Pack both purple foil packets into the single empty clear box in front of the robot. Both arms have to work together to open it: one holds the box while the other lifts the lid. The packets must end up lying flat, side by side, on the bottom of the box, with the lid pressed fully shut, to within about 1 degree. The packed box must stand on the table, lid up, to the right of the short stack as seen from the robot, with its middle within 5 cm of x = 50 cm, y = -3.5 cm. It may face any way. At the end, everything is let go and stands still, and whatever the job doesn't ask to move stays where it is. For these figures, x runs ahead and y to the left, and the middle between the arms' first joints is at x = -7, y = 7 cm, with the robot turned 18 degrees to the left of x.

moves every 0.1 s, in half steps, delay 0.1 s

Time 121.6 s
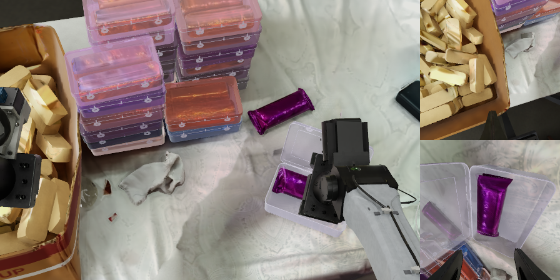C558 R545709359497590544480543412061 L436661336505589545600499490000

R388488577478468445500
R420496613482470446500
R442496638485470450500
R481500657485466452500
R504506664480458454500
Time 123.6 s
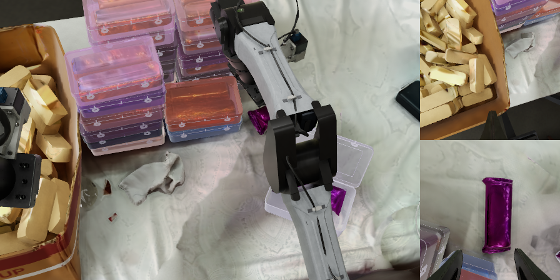C558 R531713414536592519550498413061 L436661336505589545600499490000

R500498500
hold
hold
hold
R518506499492502519500
R541512498483504535500
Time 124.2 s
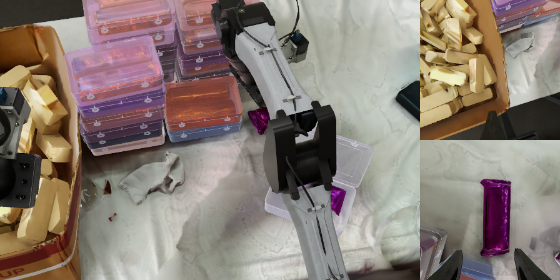C558 R531713414536592518550498413061 L436661336505589545600499490000

R549542501481506537500
R542572506486504532500
R510586500488498520500
R492586486487494514500
R485566485490492508500
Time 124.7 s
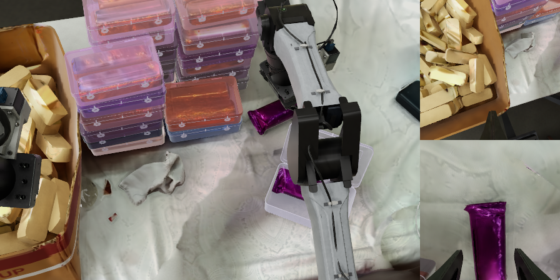C558 R544722417523597511544500410061 L436661336505589545600499490000

R484558479489494506500
R484528489495496505500
R486514489497496506500
R486510489497496506495
R486508487495496505495
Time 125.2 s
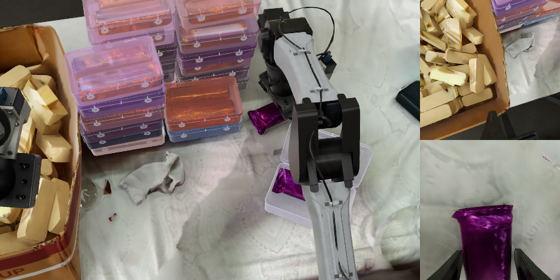C558 R544730416521597509546498411059 L436661336505589545600499490000

R486502489497498506490
R485502491497498506490
R487502492497498504490
R491498494500498502490
R493496497500498502490
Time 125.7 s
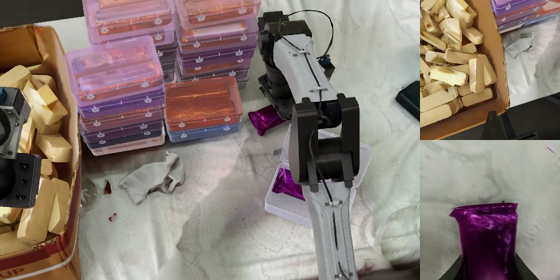C558 R543731415520598507546497411042 L436661336505589545600499490000

R493496497500498502490
R491464496500500502495
R489434496500500500495
R482390501506492501495
R477366516516486501505
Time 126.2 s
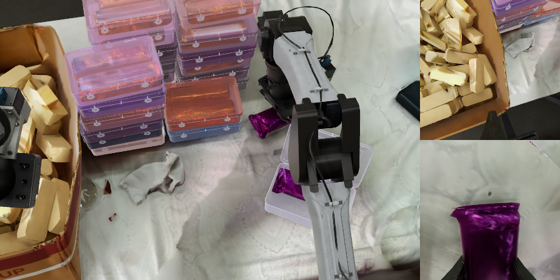C558 R542726412519598502547493412042 L436661336505589545600499490000

R470360498518462503500
R468364488520442504500
R473378462514424503500
R474372454516414503500
R477392449514408501500
